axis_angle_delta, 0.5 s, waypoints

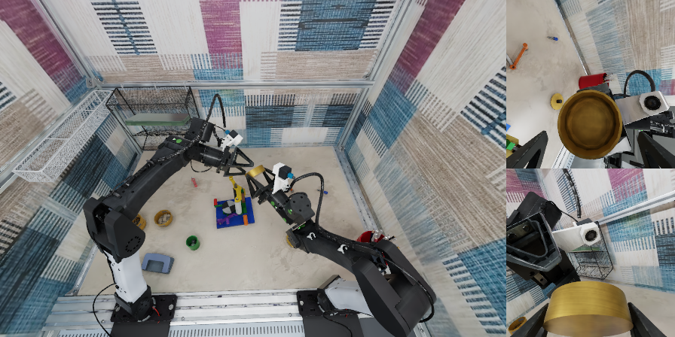R 342 -77 282, 77 60 22, 63 -71 -31, 70. L 353 -43 298, -13 -92 -37, -34 -31 89, 87. Camera -45 -60 794, 62 -1 -78, -3 -100 -1

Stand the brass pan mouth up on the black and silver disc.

right position: 0.0 0.0 0.0; gripper: 2.9
left position: -0.2 -1.9 -0.8; gripper: 8.8
